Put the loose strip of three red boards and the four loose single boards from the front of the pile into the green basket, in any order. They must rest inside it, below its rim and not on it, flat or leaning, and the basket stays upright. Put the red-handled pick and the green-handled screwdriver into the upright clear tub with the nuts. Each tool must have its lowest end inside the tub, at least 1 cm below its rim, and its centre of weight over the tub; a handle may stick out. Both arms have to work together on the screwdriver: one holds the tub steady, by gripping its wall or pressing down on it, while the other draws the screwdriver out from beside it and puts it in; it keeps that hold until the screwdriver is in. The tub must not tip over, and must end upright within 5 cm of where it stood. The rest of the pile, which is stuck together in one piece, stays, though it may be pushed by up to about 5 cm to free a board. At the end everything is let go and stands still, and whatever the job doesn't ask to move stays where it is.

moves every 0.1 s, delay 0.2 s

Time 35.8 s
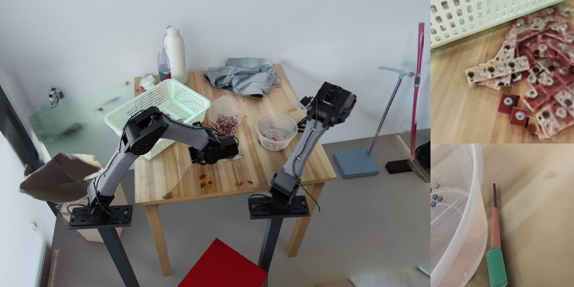C548 R582763509423559525548527583031 L481758480472560575593499536015

hold
hold
L500502501
L500502501
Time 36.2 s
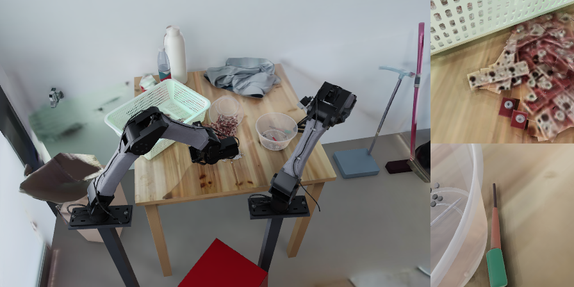C548 R582763509423559525548527583031 L481757480471558576593499536015

L500502500
L500502500
L500502501
L500502500
L500502500
L499485504499506500490
L498468508498511501490
L496444514496518501490
L495429520494523500490
L489433533491528501490
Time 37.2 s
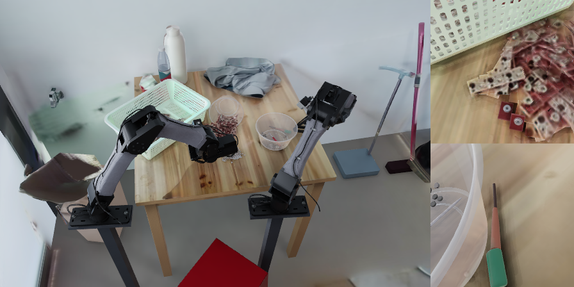C548 R582763509423559525548527583031 L481752480475558577595500530015

L486446542490532504490
L484471555489535506490
L486490562489538506490
L489503567489539504490
